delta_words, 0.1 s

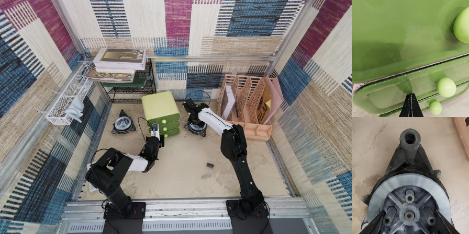R 148 814 595, 23 89 39, 87 -1 -49, 63. L -114 775 492, 5 28 96, 100 2 -6, 0. Camera 884, 0 79 62, 100 0 0

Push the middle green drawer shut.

R close 41 L right 1 up 8 away 6 tipaway 2 tipright 1
